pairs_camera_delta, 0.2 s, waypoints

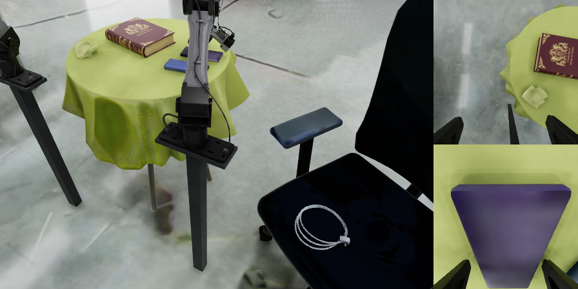R -61 -350 1201, -20 66 73, -29 67 -69, 83. L -583 -635 1051, 22 32 92, 88 34 -33, 92. Camera 608, 2 -72 -70

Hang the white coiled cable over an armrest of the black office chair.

R: position x=+1 y=-1 z=-3 rotation rx=-0.1 ry=+0.1 rz=-0.1 grip=+1 | L: position x=+0 y=+0 z=+0
